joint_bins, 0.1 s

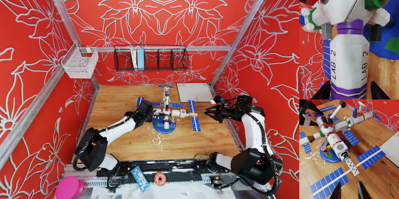R joints -24 68 65 -70 -54 -68, 257 -273 251, 52 66 -54, 78 -62 -1, 26. L joints -38 82 52 -12 -9 67, 330 71 153, 67 -34 -66, -69 5 -72, 61. Camera -148 96 863, 64 -2 -77, -3 -100 1

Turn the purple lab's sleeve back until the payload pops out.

129 127 128 129 129 130 72 128 128 128 128 128 128 170
